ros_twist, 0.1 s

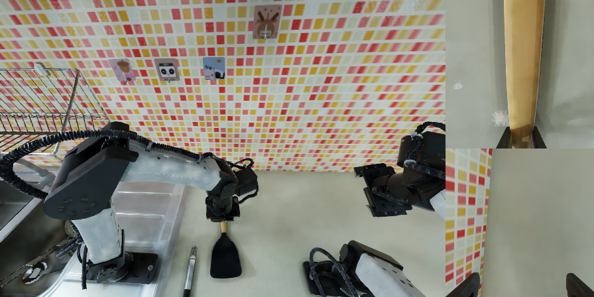R 188 -397 155, 48 -22 -85, -88 -14 -46, 80. L 147 22 18, -1 1 -100, 11 -99 -1, 17. Camera -80 -4 565, 73 6 -68, 5 -100 -3

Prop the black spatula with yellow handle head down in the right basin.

right_twist: {linear: {x: 0.000, y: 0.000, z: 0.000}, angular: {x: 0.00, y: 0.00, z: 0.00}}
right_gripper: {position: 0.080}
left_twist: {linear: {x: 0.004, y: 0.000, z: 0.041}, angular: {x: -0.02, y: -0.01, z: 0.00}}
left_gripper: {position: 0.000}
